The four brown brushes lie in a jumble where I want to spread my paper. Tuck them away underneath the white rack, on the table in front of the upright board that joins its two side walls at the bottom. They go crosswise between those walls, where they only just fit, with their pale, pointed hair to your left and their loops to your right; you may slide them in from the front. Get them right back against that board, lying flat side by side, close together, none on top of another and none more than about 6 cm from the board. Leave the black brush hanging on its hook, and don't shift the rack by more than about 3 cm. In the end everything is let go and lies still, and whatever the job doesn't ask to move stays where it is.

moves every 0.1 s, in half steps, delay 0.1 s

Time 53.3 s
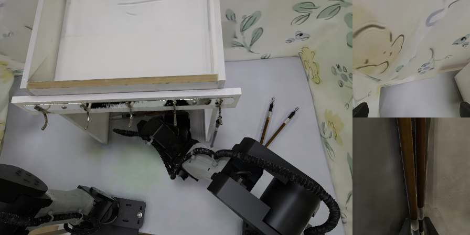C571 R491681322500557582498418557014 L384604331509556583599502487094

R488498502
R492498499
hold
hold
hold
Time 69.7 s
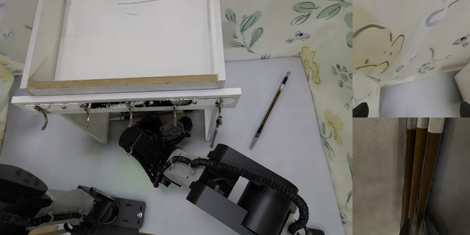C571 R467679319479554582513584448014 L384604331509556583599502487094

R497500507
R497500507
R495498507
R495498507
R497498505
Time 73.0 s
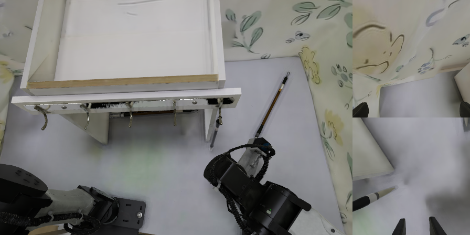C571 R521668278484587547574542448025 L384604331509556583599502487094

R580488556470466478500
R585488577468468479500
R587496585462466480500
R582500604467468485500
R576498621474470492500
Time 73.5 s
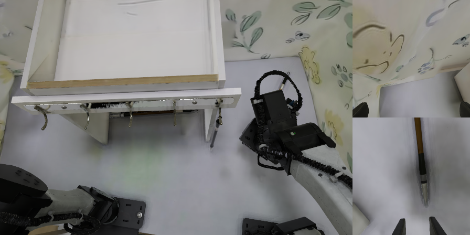C571 R546667300500597524581514443025 L384604331509556583599502487094

R559520606475476498500
R546544586476482502500
R518556534475486506500
R498556500475488508500
R485530484483490509500
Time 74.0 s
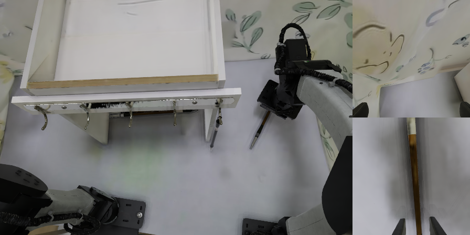C571 R557675319504599511584503446025 L384604331509556583599502487094

R482510487489492510500
R482496491495494509500
R482494491495494509500
R482498489495494509500
R482498487495494509500
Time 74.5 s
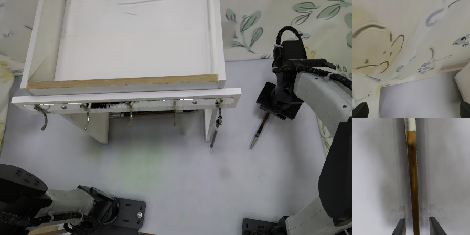C571 R557678318503600507585501448025 L384604331509556583599502487094

R484498490495496509500
R487498492497496507500
R491498495
R496498499
hold
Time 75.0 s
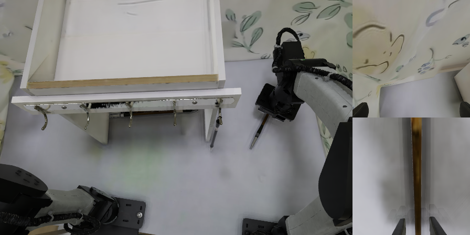C571 R556678317499600504586503449025 L384604331509556583599502487094

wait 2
R502508500498502498500
R504518499494502499500
R504524499494502499500
R502528500492502499500
R502524498492500499500
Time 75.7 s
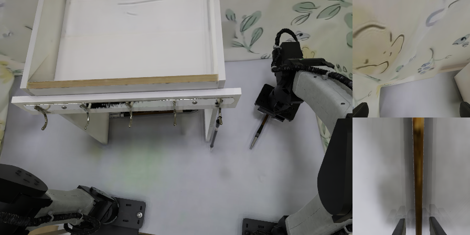C571 R556680317499600502586502449025 L384604331509556583599502487094

R502522498494500499500
R502518498
R501516496
R501514496
R501516496496500499500
R501514496496500499480
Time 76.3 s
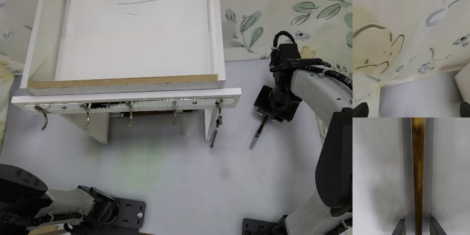C571 R556681316499600500586501449025 L384604331509556583599502487094

R501514496496500499480
R503514495496502499491
R503516495
R504488485492502499500
R502460473488500500500
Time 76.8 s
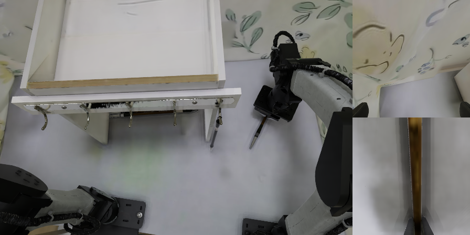C571 R555681317499600500586501449007 L384604331509556583599502487094

R502440488494500499500
R501426506504500499500
R502436512510500498500
R501452506510500498500
R502462498508500499500
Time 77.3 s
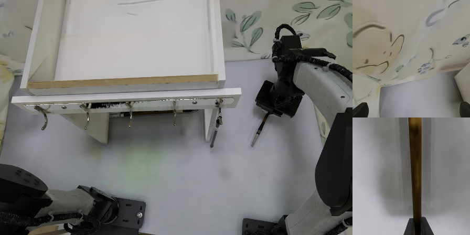C571 R555676317499600497586500449007 L384604331509556583599502487094

R502466500508500499500
R502466502508502499500
R502466502508500499500
R502470502508500499500
R503480504
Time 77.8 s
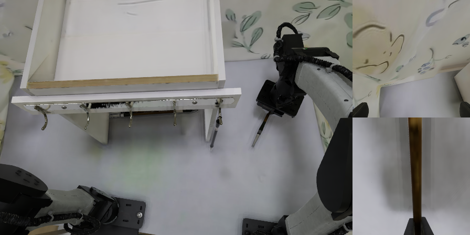C571 R555673316499600498586500449007 L384604331509556583599502487094

R502492502
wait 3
R497498507510504498500
R491496509522506497500
R476490474530506495500
R464490439531506493500
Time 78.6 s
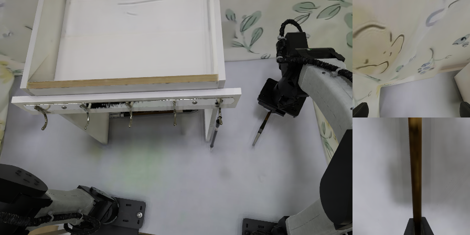C571 R555670316499600504586503449007 L384604331509556583599502487094

R452488400533502491500
R451488386535504490500
R457488381537504488500
R464486386539506488500
R463484407543504489500
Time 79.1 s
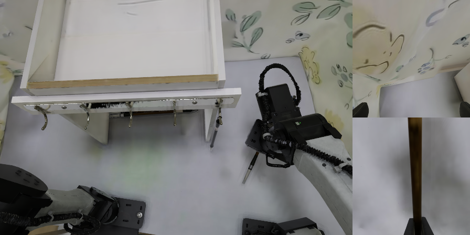C571 R544666290503598522589508455007 L384604331509556583599502487094

R464484417543504491500
R471486430539506492500
R478488441535510490500
R484488450533510491500
R483488458533508493500
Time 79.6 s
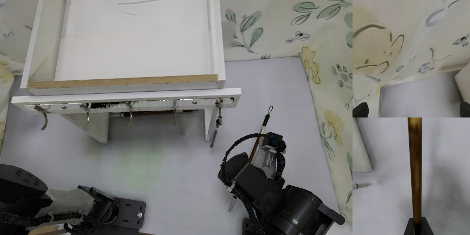C571 R531659272498588548594518471007 L384604331509556583599502487094

R486486466534510495500
R488482476534512497500
R481474481538510498500
R469466483540506500500
R435460474547490501500
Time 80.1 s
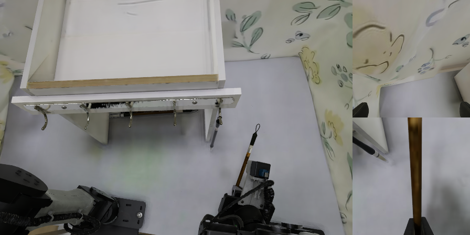C571 R524656262496579561596519482007 L384604331509556583599502487094

R408460468549476500500
R375474467540470496500
R356488470529470493500
R349494520508490509500
R348500563492506524500
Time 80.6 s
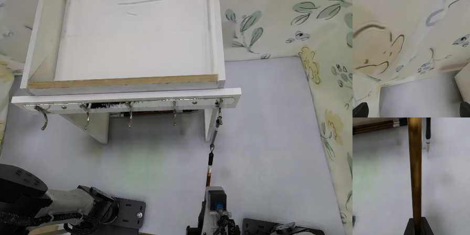C571 R500653252488568572599513504007 L384604331509556583599502487094

R360506614477530546500
R365518631465542562500
R362530638465548583500
R356534640469550598500
R365544629482550604500
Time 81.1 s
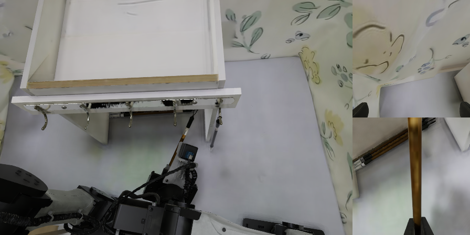C571 R483655277489575565587539470007 L384604331509556583599502487094

R373546620493552606500
R401552589503546597500
R430562566508542586500
R458560543511534569500
R470548537516530560500
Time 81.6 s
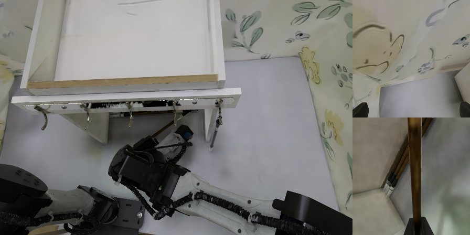C571 R469668295473568568544572447007 L384604331509556583599502487094

R477536534518524550500
R487532532519520542500
R501538530517518528500
R513544528511516517500
R512532526510514511500
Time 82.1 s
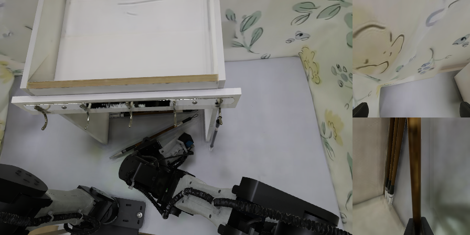C571 R467675298468559574528580448007 L384604331509556583599502487094

R512518522508512509500
R511510517508510509500
R510510513507508507500
R512512512505508507508
R514516512505508505508
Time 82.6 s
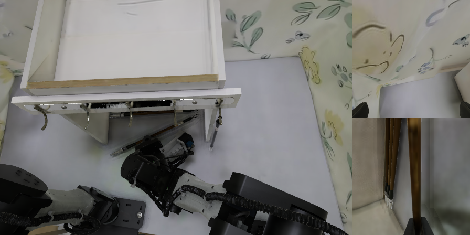C571 R467677300468557575525582448007 L384604331509556583599502487094

R509514521505510505506
R500506528505510505500
R491496544503512506500
R487496557501514504500
R486496565500514502500
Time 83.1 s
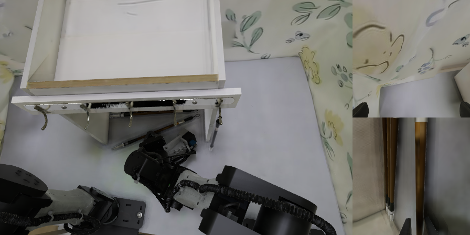C571 R468679306473555579519584449014 L384604331509556583599502487094

R488498565500512500500
R492498552500510498500
R493500544497508496500
R494500525
R494500513
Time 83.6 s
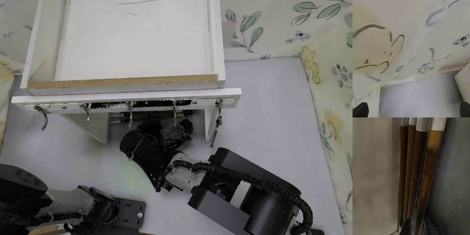C571 R468679316478554581514584448014 L384604331509556583599502487094

R494502503
R494502501
R494500501
hold
hold
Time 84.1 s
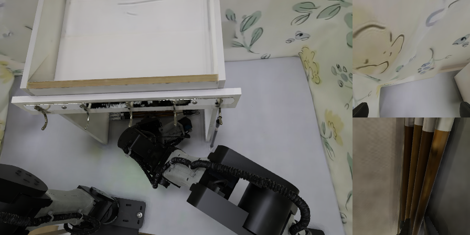C571 R467679317479555581515583447014 L384604331509556583599502487094

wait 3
R498500490500498500500
R498498478500496498500
R492488473500490500500
R487476472500484502500
R492476461497474496500
R496476452494464491500
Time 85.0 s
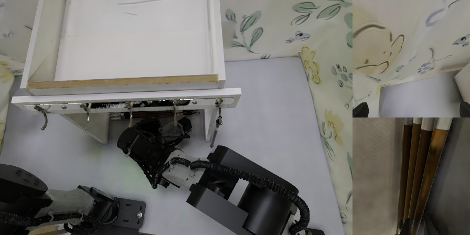C571 R467679316479556580517583447014 L384604331509556583599502487094

R513478439489454480510
R527484431483448468510
R537472427483442454515
R541462427485436442510
R544460432494430426514
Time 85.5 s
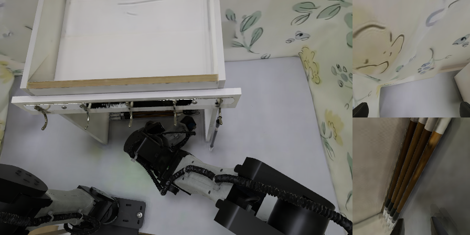C571 R471674306471567569546573449032 L384604331509556583599502487094

R547464438501426415510
R538468445510422409515
R533464450516420408510
R522454450524418411514
R515442457533420416510
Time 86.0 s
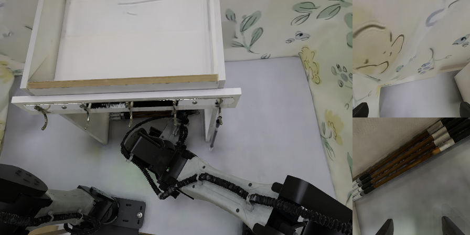C571 R477671298480577560588541476053 L384604331509556583599502487094

R510438462538428431515
R507438467538434443510
R508448472530452459514
R512464474522464470510
R515480481513480482505
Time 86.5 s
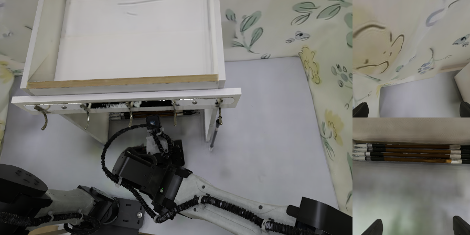C571 R476663291481573566598506521078 L384604331509556583599502487094

R516488485508488489500
R517488489505492493500
R517488489505494495500
R515488490505494495500
R515488490504496497500
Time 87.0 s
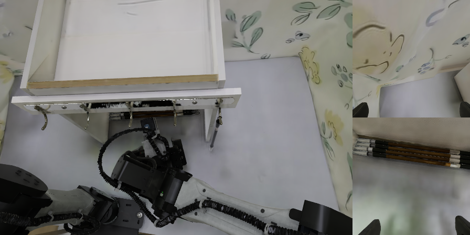C571 R477663290482572567597501525079 L384604331509556583599502487094

R509488492
R505494495
R504500497
R502504498
hold
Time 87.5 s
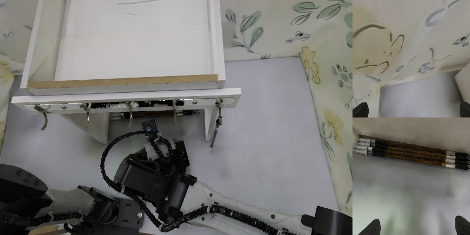C571 R478662289482571568597500526079 L384604331509556583599502487094

hold
hold
hold
hold
hold
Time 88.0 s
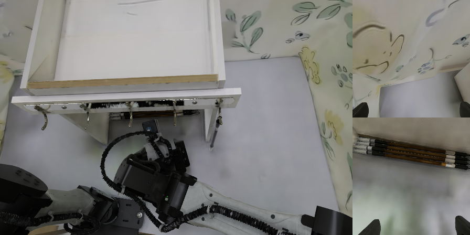C571 R478662289482571568597500526079 L384604331509556583599502487094

hold
hold
hold
hold
hold
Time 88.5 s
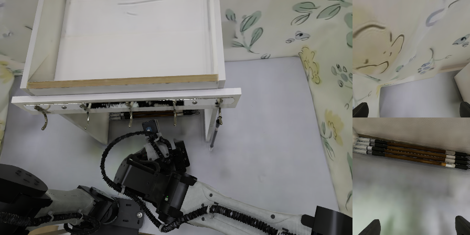C571 R478662289482571568597500526079 L384604331509556583599502487094

hold
hold
hold
hold
hold
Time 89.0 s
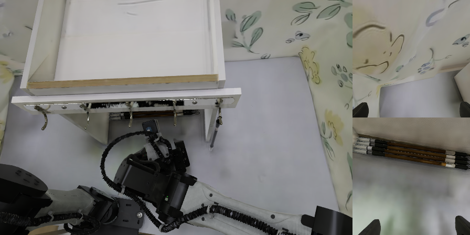C571 R478662289482571568597500526079 L384604331509556583599502487094

done
